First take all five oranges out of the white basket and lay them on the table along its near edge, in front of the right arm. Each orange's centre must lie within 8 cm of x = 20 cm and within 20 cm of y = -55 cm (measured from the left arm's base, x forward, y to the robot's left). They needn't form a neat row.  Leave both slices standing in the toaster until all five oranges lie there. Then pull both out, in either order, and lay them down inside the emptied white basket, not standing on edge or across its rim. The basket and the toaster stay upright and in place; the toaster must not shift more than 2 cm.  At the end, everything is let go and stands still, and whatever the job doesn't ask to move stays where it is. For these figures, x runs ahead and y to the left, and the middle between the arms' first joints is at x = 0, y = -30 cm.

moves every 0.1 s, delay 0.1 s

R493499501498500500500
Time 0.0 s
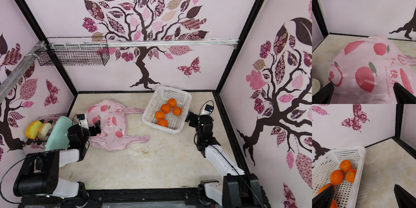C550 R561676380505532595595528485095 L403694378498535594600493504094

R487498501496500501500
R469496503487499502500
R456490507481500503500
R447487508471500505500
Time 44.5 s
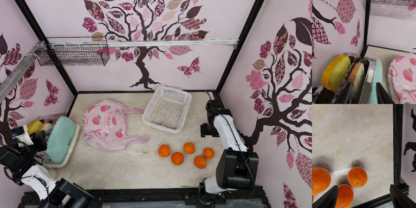C550 R582687354522597513597480487082 L356664340479526594597495523039

R506482515498500504500 L494489490504510505500
R503489510497499503500 L498491493504508504500
R501494503498499502500 L503493498503507502500
R500496499 L504492499502506502500
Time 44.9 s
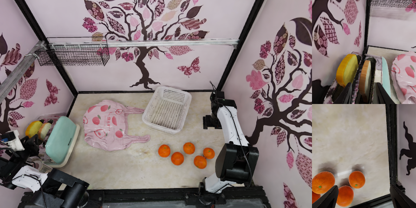C550 R583683359520597513598482487082 L352663337483524596598497519039

R500497498 L504492501502505502500
R501497499 L503492500502504502500
R501497499 L503494500501503501500
R501497499 L503494500
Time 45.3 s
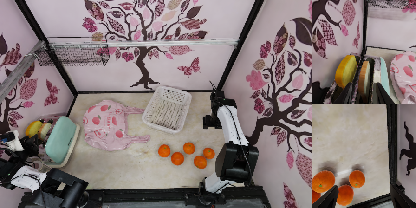C550 R583683359519597512598482488082 L353662337484523596599498516039

R501497499 L502495500
R501497499 L502495500
R501497499 L502495500
R501497499 L502495500
R501497500 L502495500
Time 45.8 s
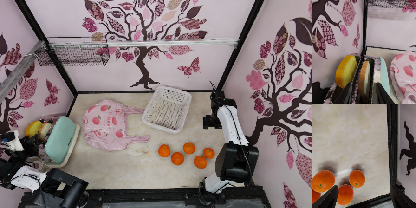C550 R583683358519597512598482488082 L353662337485522596599499516039

R501497501 L502495500
R500498501 L502498500
hold
hold
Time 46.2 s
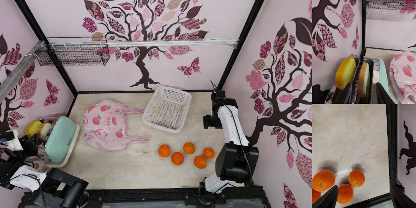C550 R583682359519597512598482488082 L353661337486522597599499515039

hold
L500503505498501499500
L499506510496502499500
L497513524491504499500
L496519534487506499500
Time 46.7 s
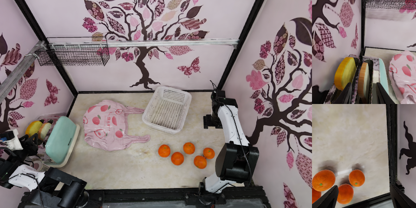C550 R583682359519597512598483488082 L353661340489524596599498511039

L494526536485505499500
L492531532485503500500
L493534523487501500500
L494533516489500501500
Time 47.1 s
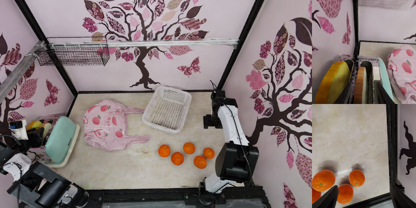C550 R583682359519597512598483488082 L352669352499537593600497503039

L495528510491499502500
L495522508493499503500
L496516506496499503500
L497515504496499501500
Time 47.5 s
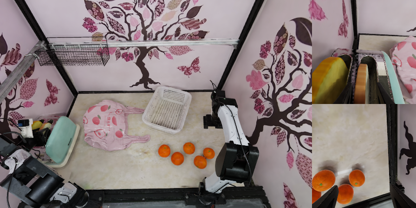C550 R583682359519597512598483488082 L351675355499542591600499501039

L499514502496498500495
L501514501496498499495
L502514500496498498490
L504514500496498497490
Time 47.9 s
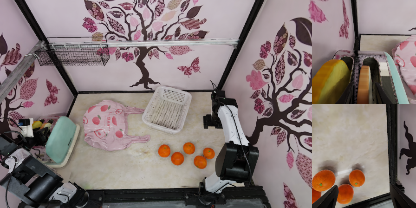C550 R583682359519597512598483488082 L351675355498542591600501502031

L504514499496498497490
L504514499496498497490
L504506498498498497490
L504499497500498498490
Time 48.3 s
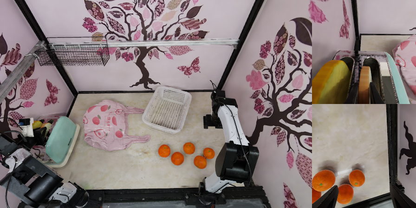C550 R583682359519597512598483488082 L351675356498542591600502502016

L505485495503497498492
L505471493507496500494
L507456493511496501495
L506448493513496502500
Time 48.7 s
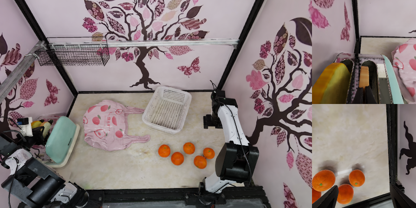C550 R583682359519597512598483488082 L352669355496538593600501504004

L504442495516496503500
L504436497517496504500
L509437499516497504500
L514439501514497504505
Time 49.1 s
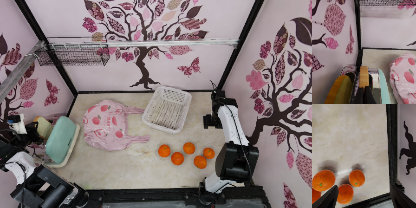C550 R583682359519597512598483488082 L353653353491525596600503508004

L534457506510498501500
L550475510505499498500
L567492513501499494500
L572508513496497490500
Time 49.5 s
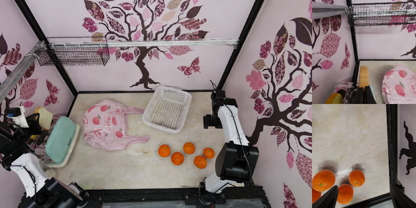C550 R583682359519597512598483488082 L370640357496515599600506503004

L573519516492495486500
L569524517490492485500
L563528519488490483500
L557530521487488483500
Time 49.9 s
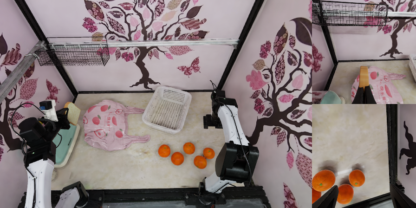C550 R583682359519597512598483488082 L403642363510521597599495491004

L554530524487487482500
L554526528488487483500
L555518530490488482500
L557512532492489482500
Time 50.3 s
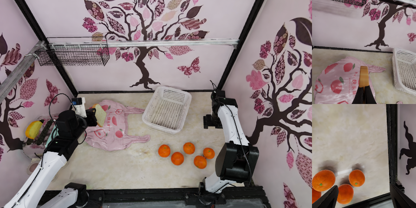C550 R583682359519597512598483488082 L430655372516539591598480492004

L560505532495490480500
L564503534496491480500
L568504535496493479500
L570505535495494479500
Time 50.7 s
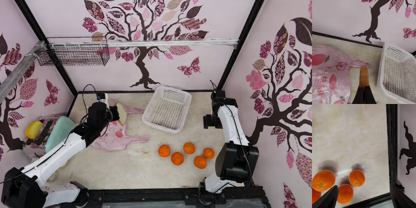C550 R583682359519597512598483488082 L454662381521547586593465496004

L572505534495495478500
L574506534495496478500
L575508533494497478500
L577510533493498479500
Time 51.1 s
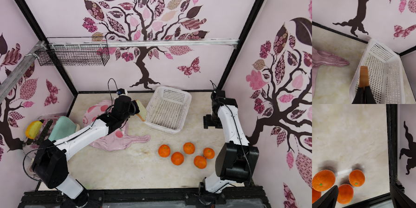C550 R583682359519597512598483488082 L480667392531550581586448500004

L578515532492499479500
L578521530491500479500
L569538527491501482500
L561552526491501485500
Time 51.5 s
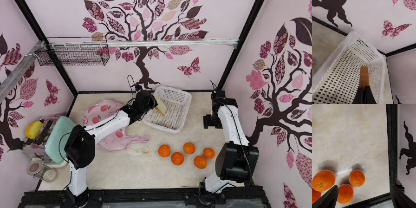C550 R583682359519597512598483488082 L505673403542549576574432502004

L544562522493500490500
L533562521496499491500
L521552516499498493500
L517541515502498492500
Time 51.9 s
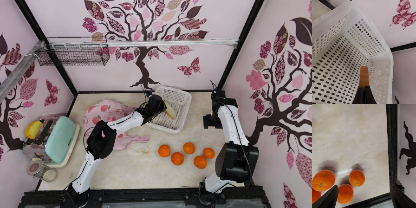C550 R583682359519597512598483488082 L516698409546554570570430509004

L513527514504499493500
L512519513504499493500
L510511510504499494500
L508513506502499496500
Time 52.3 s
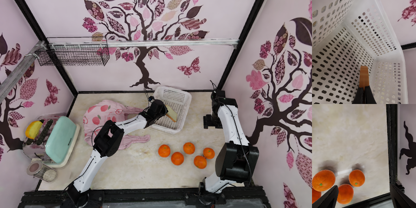C550 R583682359519597512598483488082 L520705412549551571567426507004

L504511503502498498500
L503509502
L501509502
L501509501
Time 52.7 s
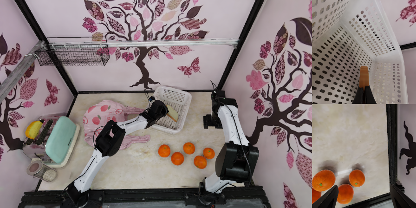C550 R583682359519597512598483488082 L520706412550549571566425506004

L501509501
L501508501
L501508501
L500509501
L500509501
L501509501
L501509501
L501509501
L500508501
L501508501
L499508501
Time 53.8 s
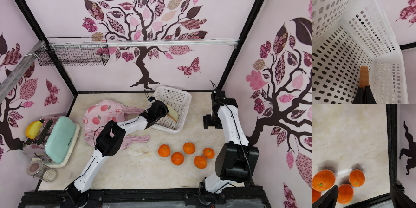C550 R583682359519597512598483488082 L521706413550549571565424506004

L499507501
L498507501
L498508501
L498508501
L498508501
L499508501
L499508501
L498507501
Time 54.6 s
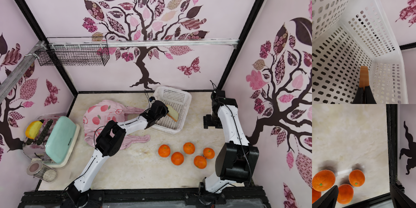C550 R583682359519597512598483488082 L521707413551548571565424506004

L497507501
L497507501
L497507501499498501540
L496506500499498501540
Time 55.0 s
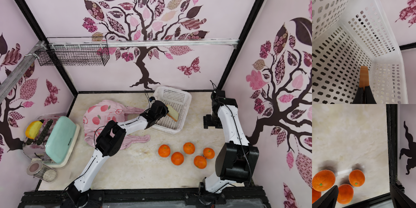C550 R583682359519597512598483488082 L521707413551548572564424506019

L496505499499498501540
L497503498500498501524
L496503497500498501516
L495502496
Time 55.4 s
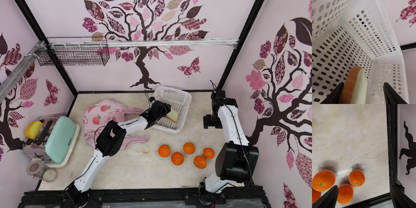C550 R583682359519597512598483488082 L521707413550548571565424506066

L492497492
L490488488
L486469482
L485444479504498498500
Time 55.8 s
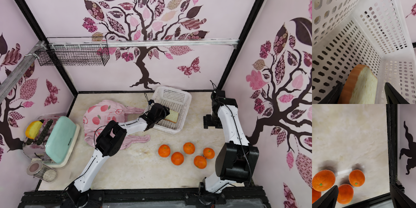C550 R583682359519597512598483488082 L517715409548555569568428510066

L487415479507497498500
L488401480507497499500
L479400477506496502495
L468409473504496505495
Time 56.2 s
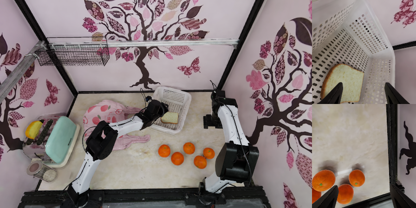C550 R583682359519597512598483488082 L515689403549549572566425507065

L446430469504494510490
L429450466504493514490
L415475465505491518490
L407486471506490519492
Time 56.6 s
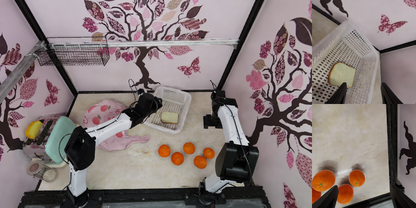C550 R583682359519597512598483488082 L499669393542549576571430506051

L404490474507490519495
L406488475509491518500
L408484473510491517500
L410483472511492517500
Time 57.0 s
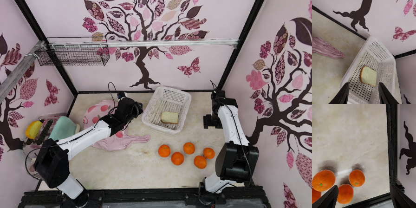C550 R583682359519597512598483488082 L469669384526552582582443510046

L411482473511492517500
L412484473510493517500
L412487473510493518500
L414490471509494518500
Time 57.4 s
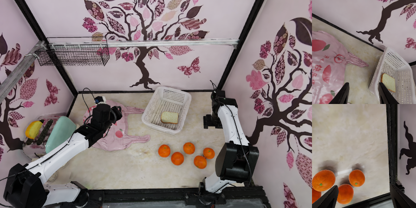C550 R583682359519597512598483488082 L440664377510546588588454514046

L417493470507495518500
L420493470507497518500
L423495469506498519500
L427498469505499519500
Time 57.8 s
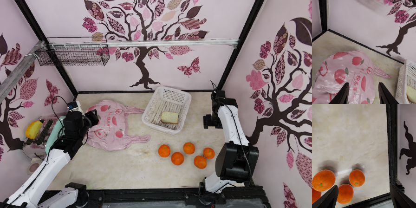C550 R583682359519597512598483488082 L408660368492538592592467522046

L430498469505501518500
L433499470505502518500
L435498471505504517500
L439495474506506517500
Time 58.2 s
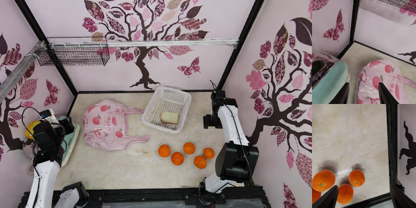C550 R583682359519597512598483488082 L378661357475535590592480533046

L441492476507508516500
L443493477507509516500
L451492480507509515500
L457488483508509515500
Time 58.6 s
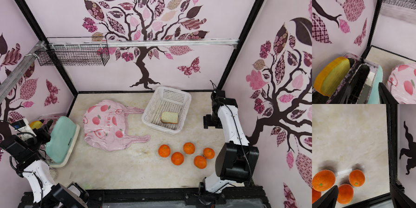C550 R583682359519597512598483488082 L352664346468531589592487538046

L468480488508509516500
L472477491508508516500
L483478494507507514500
L490481497505506512500
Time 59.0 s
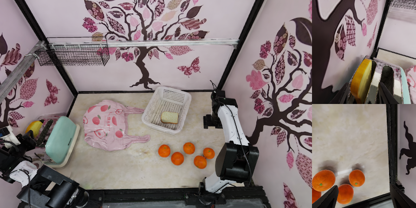C550 R583682359519597512598483488082 L339663341468524592594492534046

L499483500504505509500
L502484501503504508500
L503487500502503506500
L503489500502503505500
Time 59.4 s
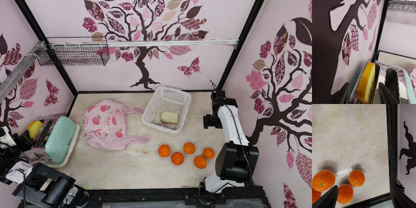C550 R583682359519597512598483488082 L339662342470521593595495532046

L502490500502502504500
L502491500502502504500
L502491499501501504500
L502491499501501504500
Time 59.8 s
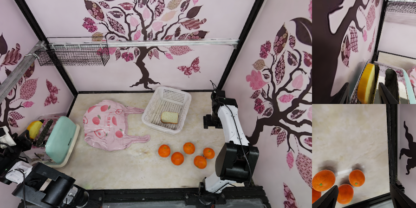C550 R583682359519597512598483488082 L339661342471520593595496531046

L502492499501501503500
L502492499501501503500
L502492499501501503500
L502492499501501503500
L503492499501501503500
L502492499501501503500
L502493499501501503500
L503493499
L503493499
L503493499
L503493499
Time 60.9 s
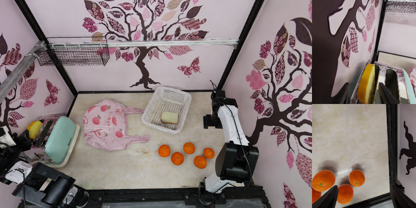C550 R583682359519597512598483488082 L338661342471520593595497531046

L503493499
L503493499
L502493499
L502494500
L501496500
L501497500
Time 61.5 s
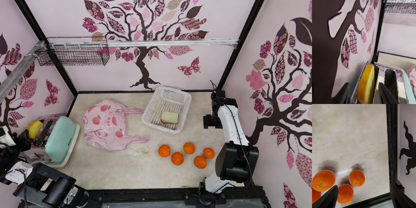C550 R583682359519597512598483488082 L339660341471519594595498530046

L501497500
L500501506500502501500
L499505512500504500500
L497514525498507500500
L496524534497509499500
L497530534496509499500
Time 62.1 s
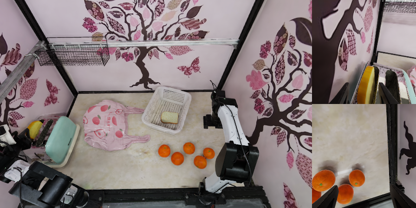C550 R583682359519597512598483488082 L338663347477521595597497524046

L496530528495506500500
L496525519496503502500
L495520515496502503500
L495516510497500502500
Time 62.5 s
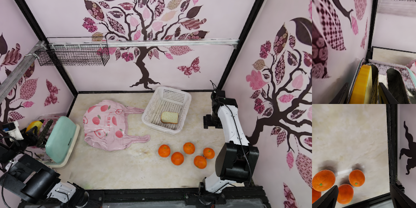C550 R583682359519597512598483488082 L338672354484525595598497518046

L495513507
L498509505498499501495
L500507504499499501495
L502507503499499500490
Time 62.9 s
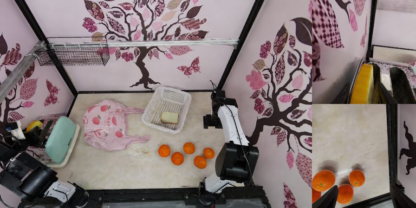C550 R583682359519597512598483488082 L338673355484526595599498517042

L503507502499499500490
L503508501498499499490
L503509501498499499490
L503501499501498500490
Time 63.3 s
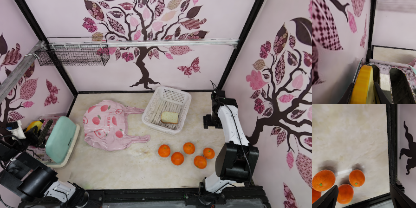C550 R583682359519597512598483488082 L338673356484526595599500517027

L504494498503498501490
L505480495507497503490
L505468493510496505490
L506456492513496507492
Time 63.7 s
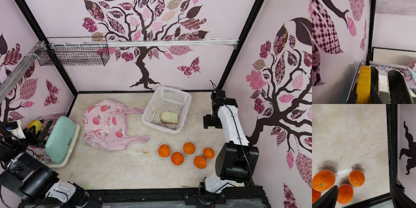C550 R583682359519597512598483488082 L339668355482520596598502518012

L506450492515496508494
L507445492517495508495
L507440493518495510495
L513442495516494509495
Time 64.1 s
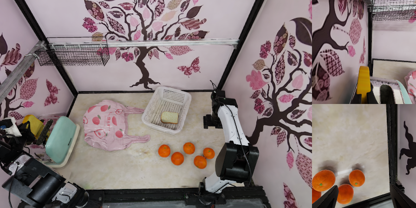C550 R583682359519597512598483488082 L342653354481505598598506518007

L519446498514494508495
L538466503509495501495
L554488509504498495505
L567509514498498488500
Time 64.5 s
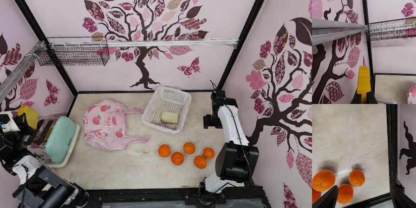C550 R583682359519597512598483488082 L355635355482490598597515520007

L570522516494497484500
L568531519491496481500
L563537521488493480500
L557542525485492478500
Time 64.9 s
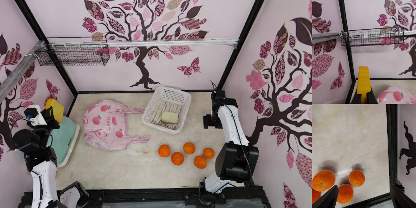C550 R583682359519597512598483488082 L387634361493491599600505508007

L554544527484490478500
L552541529484489479500
L552533531486489480500
L552525534489489481500
